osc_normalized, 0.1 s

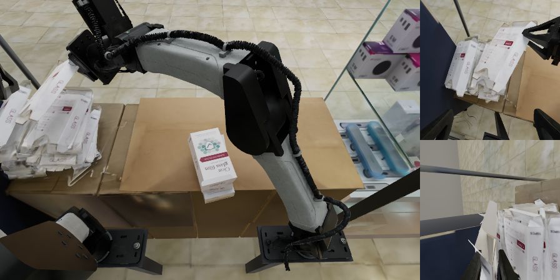R 368 302 236, 34 83 -44, -7 -44 -89, 19. L 174 346 329, 64 17 -75, 26 -97 0, 94. Camera -85 -5 555, 58 -3 -82, -2 -100 2

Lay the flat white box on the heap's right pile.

[-0.007, 0.026, -0.022, 0.009, 0.013, 0.029, 0.64, 0.000, 0.000, 0.000, 0.000, 0.000, 0.000, -1.00]
